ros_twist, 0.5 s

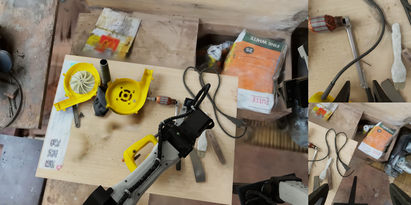R 277 -352 312, 48 0 -87, 3 -100 1, 94. L 263 -57 77, 28 -15 -95, -50 -87 -1, 36. Camera 136 59 962, 26 -6 -96, -23 -97 0

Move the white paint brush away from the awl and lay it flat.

right_twist: {linear: {x: 0.000, y: 0.000, z: 0.000}, angular: {x: 0.00, y: 0.00, z: 0.00}}
right_gripper: {position: 0.094}
left_twist: {linear: {x: -0.097, y: -0.105, z: -0.041}, angular: {x: 0.01, y: 0.06, z: 0.00}}
left_gripper: {position: 0.041}
